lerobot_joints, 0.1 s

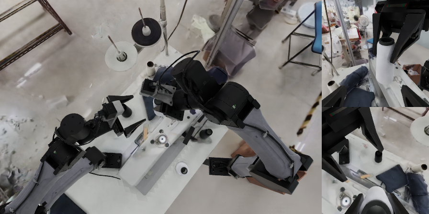R joints 51 95 119 -74 -20 -23, 199 35 359, 9 68 -73, 99 -15 -2, 39. L joints -36 35 45 -19 23 4, 180 107 337, 52 -84 -16, -85 -52 -1, 87. Camera 48 5 890, 25 4 -97, 5 -100 -2
{"right_j1.pos": 51.3, "right_j2.pos": 94.9, "right_j3.pos": 118.9, "right_j4.pos": -74.4, "right_j5.pos": -20.1, "right_j6.pos": -22.5, "right_grip.pos": 42, "left_j1.pos": -35.9, "left_j2.pos": 35.0, "left_j3.pos": 44.7, "left_j4.pos": -18.7, "left_j5.pos": 22.9, "left_j6.pos": 4.3, "left_grip.pos": 94}

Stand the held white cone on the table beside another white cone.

{"right_j1.pos": 52.1, "right_j2.pos": 83.1, "right_j3.pos": 109.1, "right_j4.pos": -74.1, "right_j5.pos": -20.5, "right_j6.pos": -22.2, "right_grip.pos": 21, "left_j1.pos": -28.6, "left_j2.pos": 31.1, "left_j3.pos": 44.3, "left_j4.pos": -27.0, "left_j5.pos": 31.4, "left_j6.pos": 7.3, "left_grip.pos": 98}
